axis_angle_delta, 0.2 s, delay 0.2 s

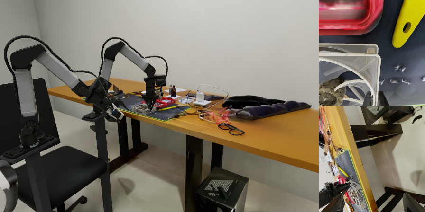R 264 98 94, 48 59 -65, -41 -51 -76, 75. L 265 415 35, 0 0 -100, 95 -30 0, 11. Camera 855 -764 486, -39 87 -32, 91 41 0

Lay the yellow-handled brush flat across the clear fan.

right rotation: 0.90 0.21 0.39 0.1; gripper: 7.6
left position: 0.1 0.1 2.4; rotation: -0.53 0.77 -0.37 0.1; gripper: 3.2
